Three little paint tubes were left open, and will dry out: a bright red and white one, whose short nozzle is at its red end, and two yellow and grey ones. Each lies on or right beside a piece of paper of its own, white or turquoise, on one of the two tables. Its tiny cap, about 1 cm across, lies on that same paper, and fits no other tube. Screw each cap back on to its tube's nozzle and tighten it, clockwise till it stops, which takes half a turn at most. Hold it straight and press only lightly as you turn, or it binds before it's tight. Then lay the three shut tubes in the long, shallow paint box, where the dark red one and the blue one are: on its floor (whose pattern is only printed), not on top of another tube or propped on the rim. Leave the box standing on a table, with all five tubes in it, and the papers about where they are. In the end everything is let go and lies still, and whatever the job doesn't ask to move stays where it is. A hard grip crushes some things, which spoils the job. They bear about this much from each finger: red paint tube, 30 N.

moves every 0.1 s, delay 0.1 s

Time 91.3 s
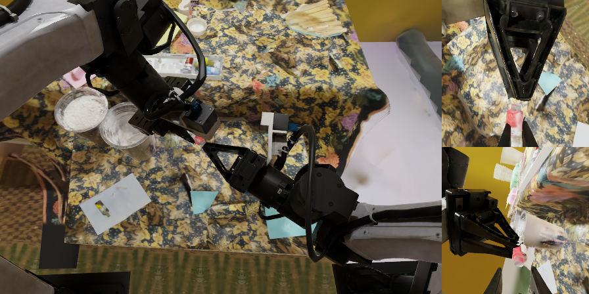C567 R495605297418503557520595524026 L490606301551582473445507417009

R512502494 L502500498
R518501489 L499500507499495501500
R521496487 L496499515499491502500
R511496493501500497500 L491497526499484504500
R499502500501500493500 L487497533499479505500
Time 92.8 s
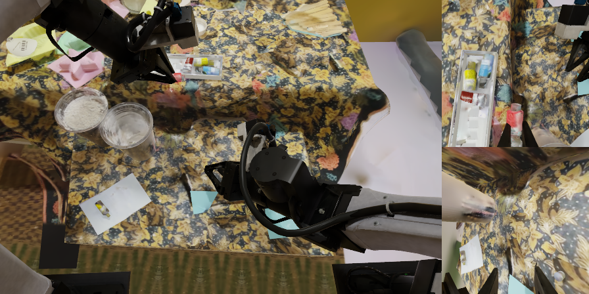C567 R498629295434560545574564522033 L479597329556583506510501401009

R489478500506491492500 L486508541496479502500
R490479499505490490500 L488508526497485503500
R491480499504488487500 L490506515498491503500
R491478500504487486500 L491504510500494503500
R491479501504486486500 L491504509501496503500
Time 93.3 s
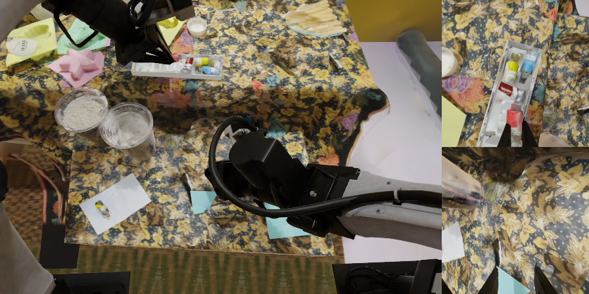C567 R498629294446575538584545532033 L478598338555583512526497403009

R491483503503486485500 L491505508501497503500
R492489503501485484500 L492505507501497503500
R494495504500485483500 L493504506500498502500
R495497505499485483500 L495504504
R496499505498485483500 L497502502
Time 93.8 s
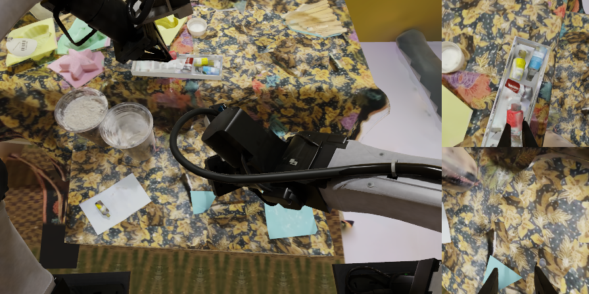C567 R499627294462589527586522547033 L476599340553584514528498404009

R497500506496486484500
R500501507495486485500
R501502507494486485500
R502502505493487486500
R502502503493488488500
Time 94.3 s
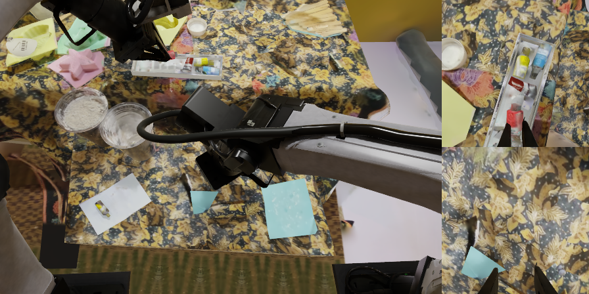C567 R501630295485598513580504560033 L475599340552584514528498404009

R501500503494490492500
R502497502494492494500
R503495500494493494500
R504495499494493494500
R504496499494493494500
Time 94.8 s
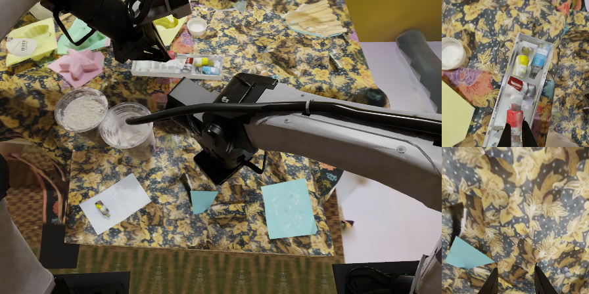C567 R504631295498600503573500569033 L475599340552584513528498404009

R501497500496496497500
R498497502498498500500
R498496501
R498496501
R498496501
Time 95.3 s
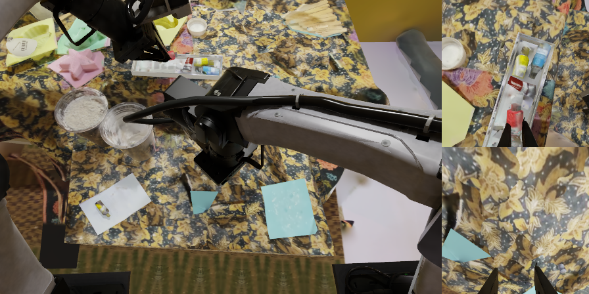C567 R505631295501600501570499572033 L475599340552584513528498404009

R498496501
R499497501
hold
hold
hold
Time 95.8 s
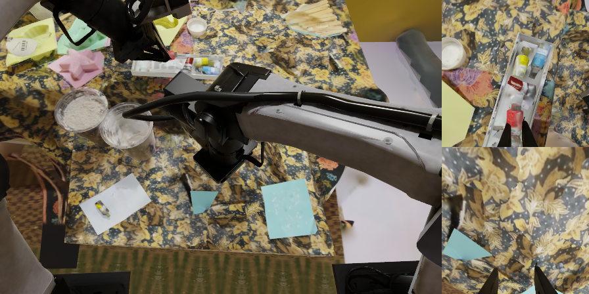C567 R504630295500600500570500571033 L475599340552584513528498404009

hold
R514502505 L498509502500499500500
R528504510500500499500 L496517504
R531505508 L496520502499498501500
R534501506 L496520497497499501500
R535496506503498502500 L498517496
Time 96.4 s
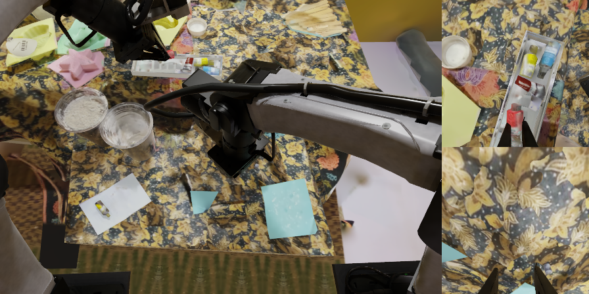C567 R513635298504600496572500570033 L475602342553584516529499404009

R530492503503497502500 L498514496
R524505503503498501500 L498513495
R518520501503497501500 L499511496
R515518497502498500500 L499510496
R512507496 L499510496
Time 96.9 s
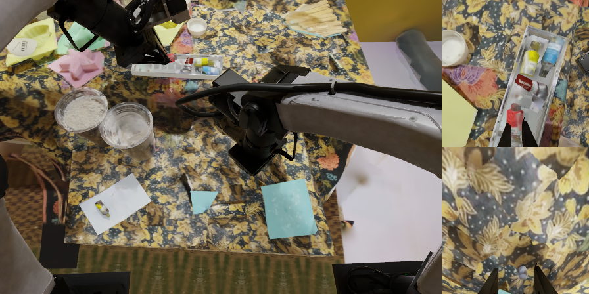C567 R521639300502600497571501571033 L475603342553584515529499404009

R507501497 L499510495
R507501496 L499509495498499501514
R507500496 L499508496498499501514
R507501496 L499504496499499501508
R507501497 L499501498
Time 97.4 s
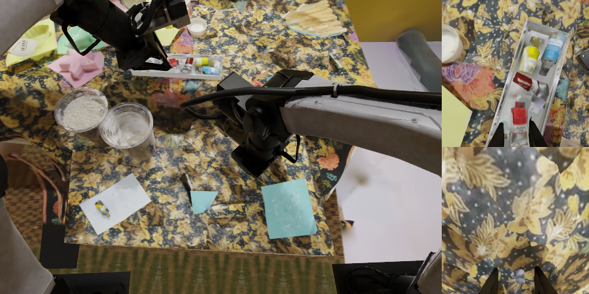C567 R522639300501600498570501571033 L474606341552584514529498404022

R505500498
R504500499 L499498499
R502500500 L499498499
L499498499
L499490498502500500500
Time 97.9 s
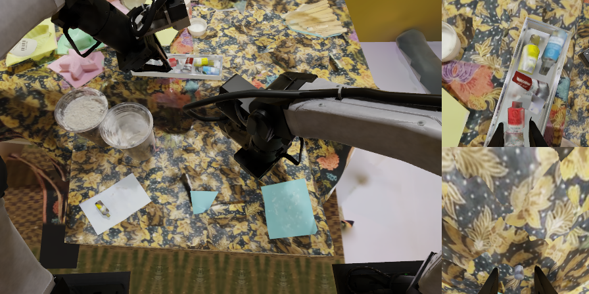C567 R523639299501600498570500571033 L474606341552584514530497405022

L499482498504500500500
L500475497506500499500
L500470496507500499500
L497473489506503501510
L494478482504505504510
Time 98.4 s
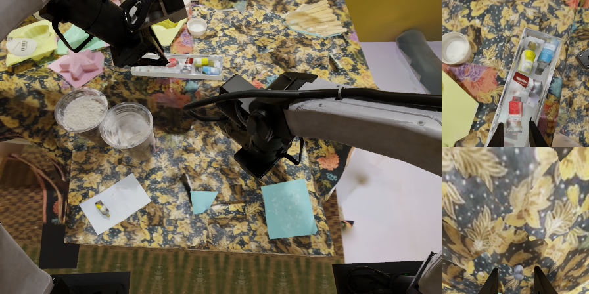C567 R523639300501600499570500571033 L474600340552583519531503405025

L492488471504510509505
L490496464504513512500
L490500466505514512500
L490501466505515512500
L487503464504516512500
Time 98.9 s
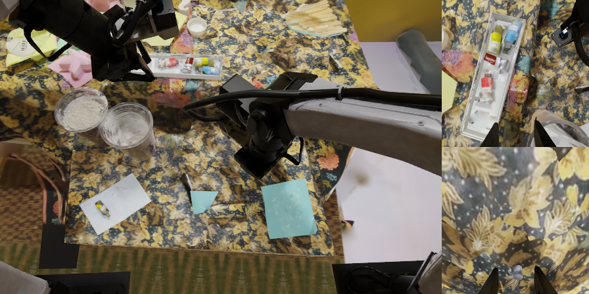C567 R523639300502600499570500571033 L469596327543589517520508402032

L485503461504516513500
L484503462505516512500
L483504462505517512500
L482506461504517512500
L488505473503513509500
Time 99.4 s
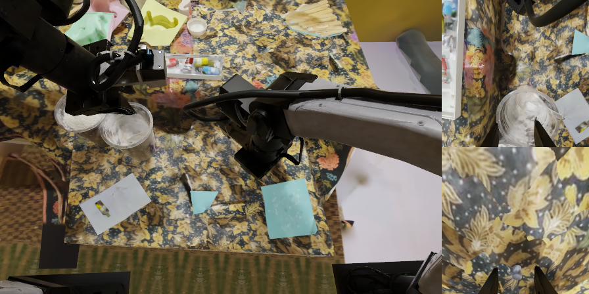C567 R523639300502600499570499571033 L461598310532594513502513401032

L487507474503513509500
L485511471502514510500
L482513465502516511500
L487508476502513509500
L487512477502514509500
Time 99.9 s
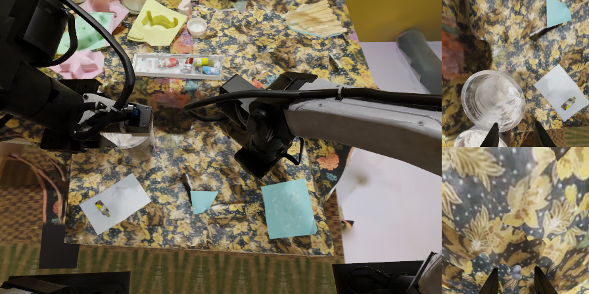C567 R523639300502600499570499571033 L455601297523597512487516402032

L486518474501515511500
L484520472502516512500
L484522475503518513500
L484526477503519514500
L487523482502517512500
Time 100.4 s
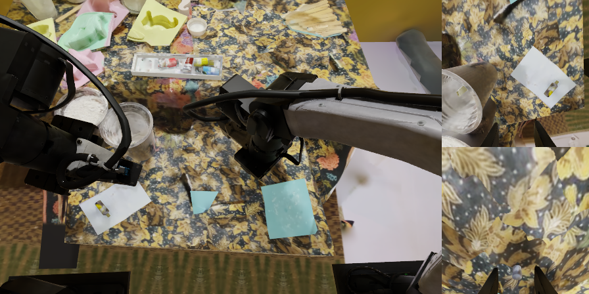C567 R523639300502600499570499571033 L449610285511599511469514406032

L488525484502518514500
L488527486502519515500
L490522489500515513500
L490519491500514513500
L492518494501514512500
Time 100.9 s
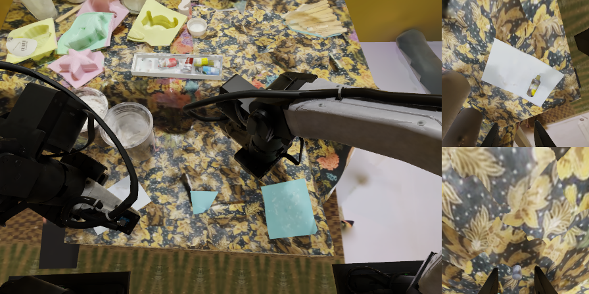C567 R523639300502600499570499571033 L445619279498599512451510414032

L492519492501514512500
L494512496501511510500
L494509496500510509500
L494508497500509508500
L494508496500509507500
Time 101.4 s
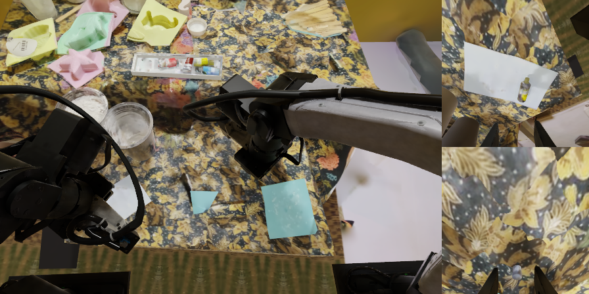C567 R523639300502600499570499571033 L443625276489598514440504420032

L495507497500508506500
L496507497500508506500
L496507497499508506500
L496507497499508506500
L497505498500507505500
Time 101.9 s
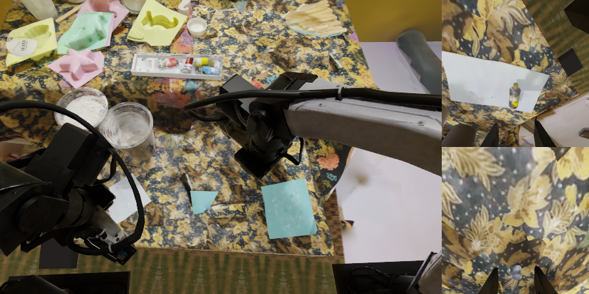C567 R523639300502600499570499571033 L441628274484598515434501425032

L498503499500505504500
L499501501500504503500
L500500501499503502500
L500500501499503502500
L500501501499503502500
